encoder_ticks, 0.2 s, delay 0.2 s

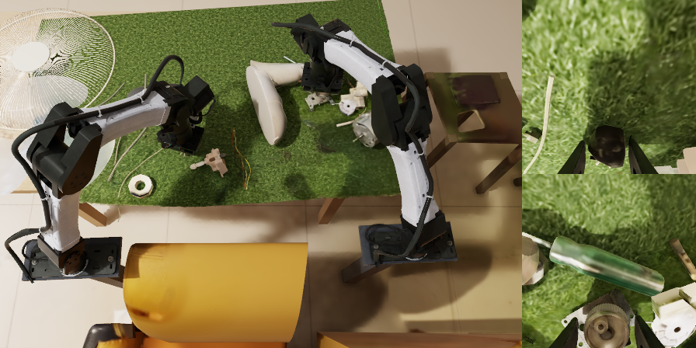R joints 26 134 111 -67 11 39, 421 -224 33, 8 -16 -98, -22 -97 13, 46. L joints -43 119 82 -54 1 -24, 275 142 15, -1 1 -100, -33 -94 -1, 35. Camera -168 -25 1036, 34 -2 -94, -5 -100 1
2348,3578,3312,1290,2169,2491,46,1558,3403,2985,1432,2054,1780,35

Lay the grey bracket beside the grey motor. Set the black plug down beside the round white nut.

2348,3586,3319,1286,2167,2489,0,1558,3403,2985,1432,2054,1781,0
